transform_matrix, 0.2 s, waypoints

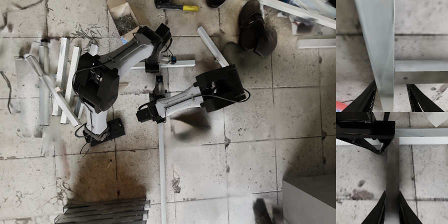R 101 -40 20, 59 -18 -79, -30 -95 0, 25. L 234 -46 16, -1 2 -100, -95 30 2, 60. Camera -2 5 708, -3 -7 -100, -33 -94 8
right matrix: 0.752 -0.302 0.586 0.101 -0.241 -0.953 -0.182 -0.040 0.614 -0.004 -0.790 0.020; gripper: 0.025
left matrix: -0.298 -0.955 -0.013 0.234 -0.954 0.297 0.025 -0.046 -0.020 0.020 -1.000 0.016; gripper: 0.060

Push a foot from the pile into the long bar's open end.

right matrix: 0.752 -0.302 0.586 0.101 -0.241 -0.953 -0.182 -0.041 0.614 -0.004 -0.790 0.018; gripper: 0.060
left matrix: -0.279 -0.960 0.008 0.240 -0.960 0.279 0.015 -0.046 -0.016 -0.003 -1.000 0.037
